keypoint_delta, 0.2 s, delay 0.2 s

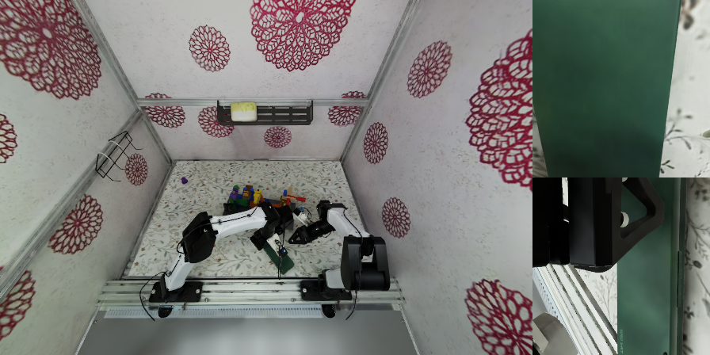R 116 773 291, -76 63 -15, 53 75 40, 40. L 2 830 313, -3 100 -1, -80 -3 -61, 86. Camera 887, 0 77 64, 100 0 0

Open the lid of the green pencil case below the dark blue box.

R500500500502503502497496498 L503515500503504501510497507
